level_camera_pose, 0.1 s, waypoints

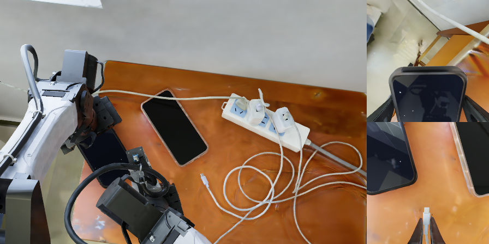R -67 810 92, -13 88 45, 95 -2 31, 8. L -198 828 225, -6 100 8, 84 0 54, 85. Camera 846, 0 96 28, 100 0 0
R483703273487588545595498531008 L451707306494600508584500554085

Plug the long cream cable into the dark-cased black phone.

R479700269479588543588499547000 L452707306495600507585500553043
